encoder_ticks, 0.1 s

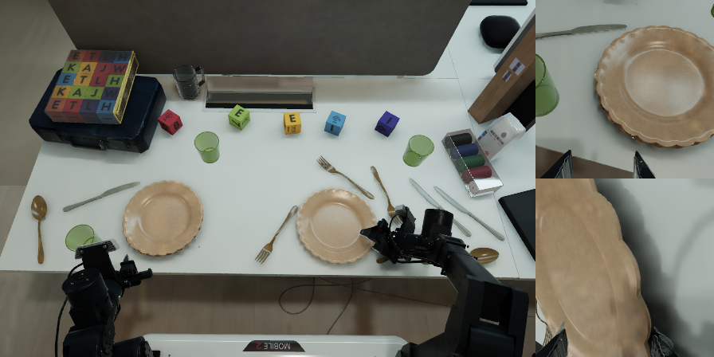R joints -15 93 44 -21 -45 23, 321 -251 30, 36 64 -68, -33 -59 -74, 50. L joints 14 24 31 -43 0 0, 206 356 153, 76 20 -61, 26 -97 1, 36. Camera -2 4 958, 47 2 -88, 3 -100 -1
1880,3105,2545,1811,1532,2313,50,2203,2324,2405,1558,2053,2047,36

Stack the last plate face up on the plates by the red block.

1852,3100,2540,1808,1470,2288,8,2203,2324,2405,1558,2053,2046,36
